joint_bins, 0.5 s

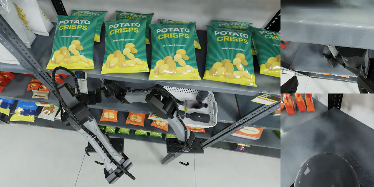R joints 58 127 85 9 13 8, 354 258 97, 63 58 -52, 68 -74 0, 57. L joints 41 40 66 -68 34 25, 191 271 322, 84 -2 -55, -1 -100 2, 93. Camera -182 32 928, 50 0 -86, 1 -100 0

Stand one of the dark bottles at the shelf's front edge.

130 161 173 118 118 123 106 128 128 128 128 128 128 255
